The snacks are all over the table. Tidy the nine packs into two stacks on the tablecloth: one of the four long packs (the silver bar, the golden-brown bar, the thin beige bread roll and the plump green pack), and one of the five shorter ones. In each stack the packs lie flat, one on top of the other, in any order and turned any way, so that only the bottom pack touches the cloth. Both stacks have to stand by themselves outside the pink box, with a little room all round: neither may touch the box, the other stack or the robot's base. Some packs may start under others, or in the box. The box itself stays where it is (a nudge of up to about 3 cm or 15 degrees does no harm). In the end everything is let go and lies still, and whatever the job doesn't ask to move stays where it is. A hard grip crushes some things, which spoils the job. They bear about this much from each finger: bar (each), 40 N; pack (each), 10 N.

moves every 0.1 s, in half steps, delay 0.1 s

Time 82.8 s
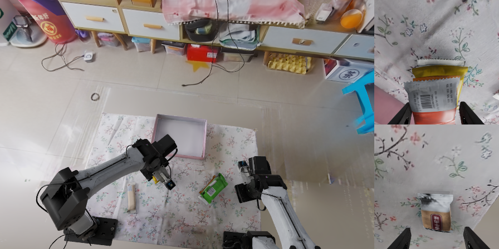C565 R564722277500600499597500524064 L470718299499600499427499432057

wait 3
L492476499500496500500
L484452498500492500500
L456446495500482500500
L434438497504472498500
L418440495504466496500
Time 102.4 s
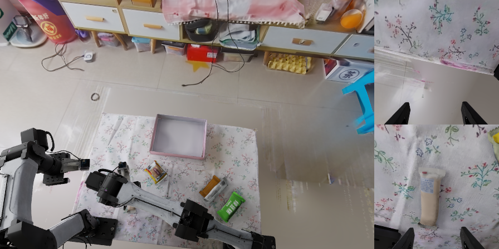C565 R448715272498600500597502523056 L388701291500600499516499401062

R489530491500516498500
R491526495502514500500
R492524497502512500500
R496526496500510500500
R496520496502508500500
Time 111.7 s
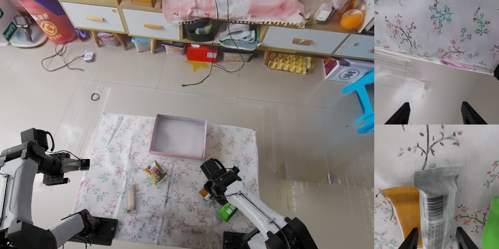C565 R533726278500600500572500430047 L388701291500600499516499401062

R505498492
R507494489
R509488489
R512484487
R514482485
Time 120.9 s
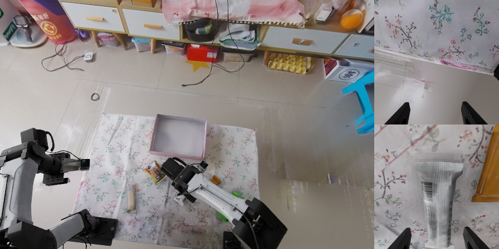C565 R503722280501600499578499437064 L388701291500600499516499401062

hold
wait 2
R502506500502498502500
R504510500502494502500
R506516499502492502500
R506520499502494502500
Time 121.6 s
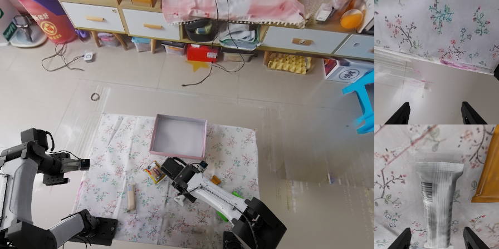C565 R504722280501600499579499438064 L388701291500600499516499401062

R502522498
R500520500
R500522500
R500526498
R502526498
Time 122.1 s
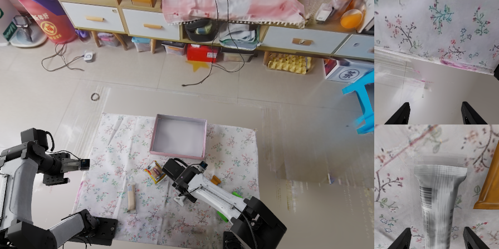C565 R504724280500600499580500440064 L388701291500600499516499401062

R502526498
R502524498
R502522498
R502522498
R502518496
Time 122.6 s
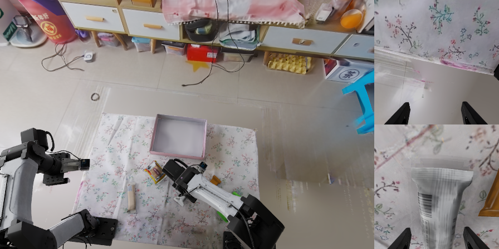C565 R504727280500600500580500440064 L388701291500600499516499401062

R502514496
R504512496
R504510496
R504510496
R504508496
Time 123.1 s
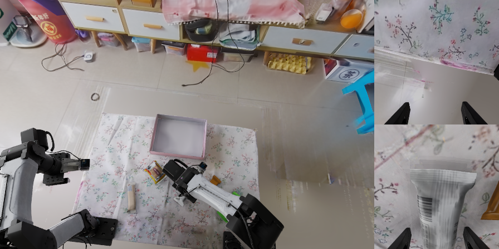C565 R504728280500600500580500440064 L388701291500600499516499401062

R502506498
hold
R500500500
hold
R500498500
R500496500
R502494500
R502492498
R502490498
R502488498
R502486498
R502486498
R502486498
R502486498500500500476
R502486498500500500476
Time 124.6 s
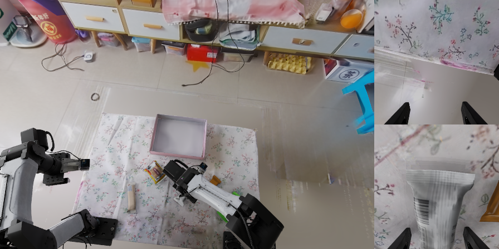C565 R504729280500600500580500440058 L388701291500600499516499401062

R502486498500500500487
R500486502
R496486504
R493488505
R493492507
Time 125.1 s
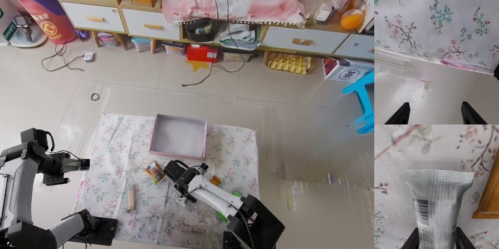C565 R505728279501600498580498440043 L388701291500600499516499401062

R495496506
R498500504
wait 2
R500480502
R500460502
R530452505502506500500
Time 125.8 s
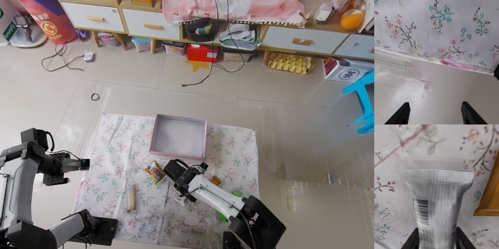C565 R505726280500600499580500440043 L388701291500600499516499401062

R560456507500508500500
R570474500496508496500
R581500493495506493500
R578518487493502491500
R574524488493502493500
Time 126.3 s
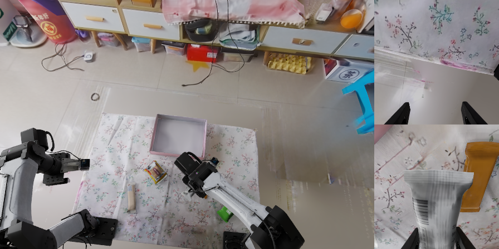C565 R514717284497600502576504435043 L388701291500600499516499401062

R549516493494500495500
R537516494496500498500
R531518493
R533520492
R531518495498500498500
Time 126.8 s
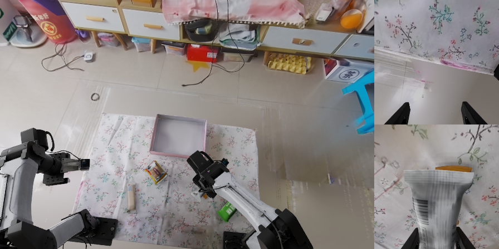C565 R523719284499600500574501433043 L388701291500600499516499401062

R523516496
R519520496
R517522496500500498500
R517526496
R515524496
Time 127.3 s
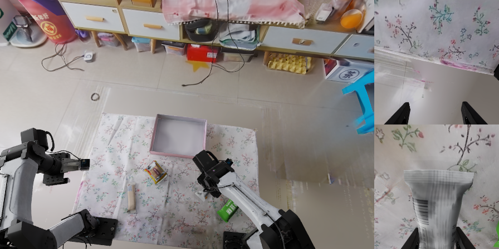C565 R527721284499600500574501433043 L388701291500600499516499401062

R510520497
R506516497
R504512496
R507512495
R507512493
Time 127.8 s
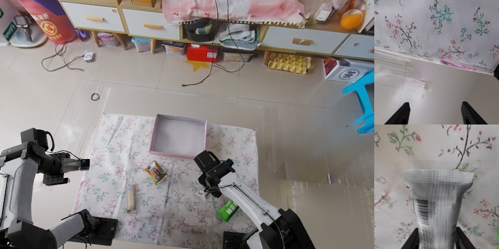C565 R527722284499600501574501433043 L388701291500600499516499401062

R507510495
R504506498
hold
hold
hold
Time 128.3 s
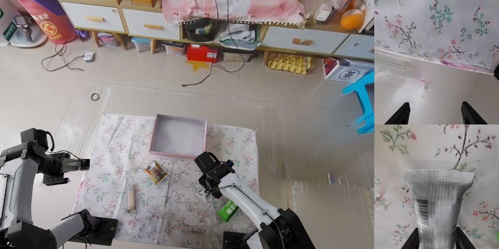C565 R528723284499600500574501433043 L388701291500600499516499401062

hold
hold
hold
R502506498
R502514498
R502514500
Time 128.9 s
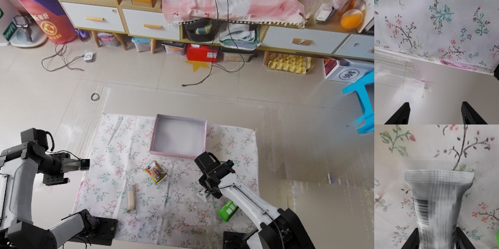C565 R528724283500600501574501433042 L388701291500600499516499401062

R500514502
R498512504
R500512502
R500510500
R500510498
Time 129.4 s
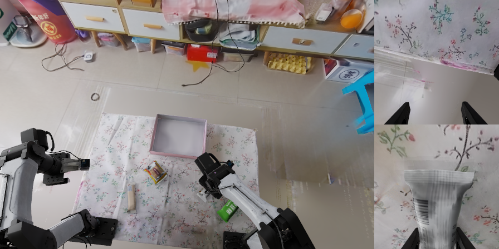C565 R528725284499600502574502433042 L388701291500600499516499401062

R500508498
R502508498
R500508498
R500504500
hold
